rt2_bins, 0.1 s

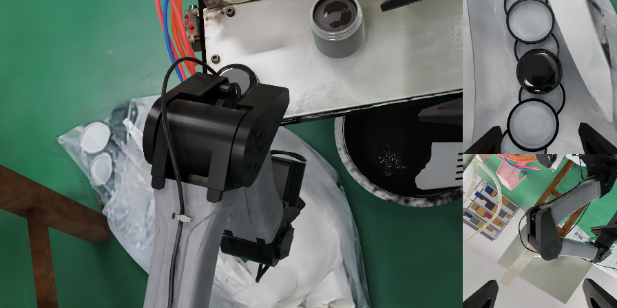R 224 -91 554, 24 89 -39, -80 -5 -60, 89. L 289 138 52, 44 20 -88, 45 -89 2, 81. Camera 18 -5 1013, 36 15 -92, -24 -94 -25

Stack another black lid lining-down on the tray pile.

0 128 128 128 128 128 128 8 129 128 126 128 128 128 29
